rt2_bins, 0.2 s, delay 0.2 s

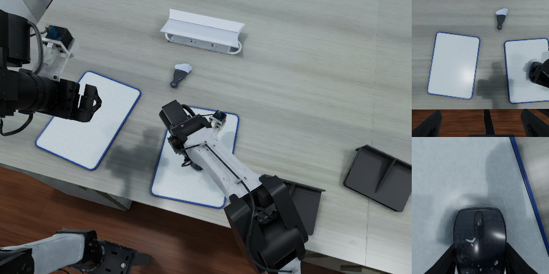R 329 48 35, 24 -9 -97, -33 -94 1, 54. L 282 298 307, 46 1 -89, 1 -100 -1, 95. Camera 60 -33 807, 38 10 -92, 26 -96 0

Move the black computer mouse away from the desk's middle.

0 128 128 128 128 128 128 129 128 128 128 128 128 128 0
